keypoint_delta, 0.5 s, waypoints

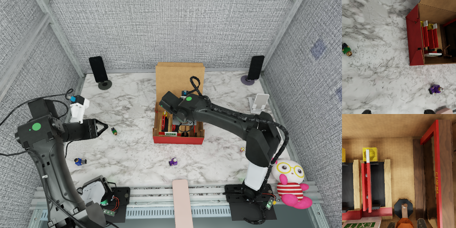R 62 722 447, 9 89 45, 100 -6 -7, 17. L -262 589 329, 42 73 54, 89 -43 -12, 46. Camera 856, 0 84 55, 100 0 0

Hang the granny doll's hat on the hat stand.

R491513509551488512520487505 L483515451430498561423496510
